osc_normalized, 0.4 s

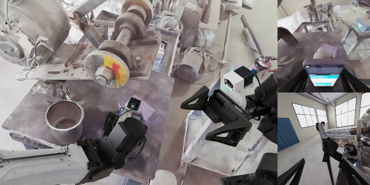R 89 -40 316, -20 98 8, 96 21 -19, 94. L 229 85 130, 86 -31 -41, -40 -90 -17, 76. Camera -122 153 666, 64 -16 -75, -16 -98 8

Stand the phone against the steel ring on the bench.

[0.000, 0.000, 0.000, 0.000, 0.000, 0.000, -1.00, 0.002, 0.000, 0.000, 0.006, -0.001, 0.002, -1.00]
